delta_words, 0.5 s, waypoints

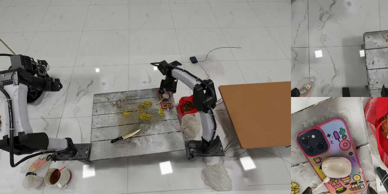R 147 880 557, 1 100 -1, 98 -1 -20, 61. L -491 653 448, -1 89 46, 100 0 2, 92. Camera 956, 0 86 51, 100 0 0

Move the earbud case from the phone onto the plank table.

R left 5 down 47 near 4 tipnear 1 close 1
